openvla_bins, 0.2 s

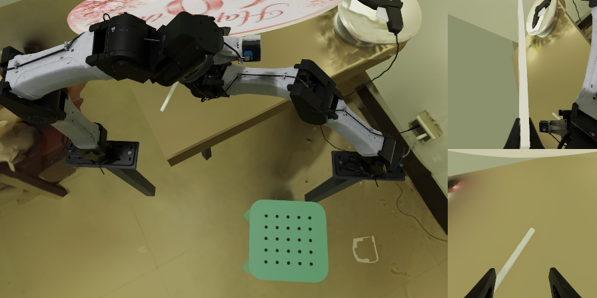R -96 -280 994, -19 -62 76, 98 -17 11, 56. L 3 -227 627, 52 -54 66, 8 80 59, 7. Camera 1187, 0 -30 -95

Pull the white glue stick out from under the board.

115 124 132 128 127 128 151 128 128 128 128 128 128 3
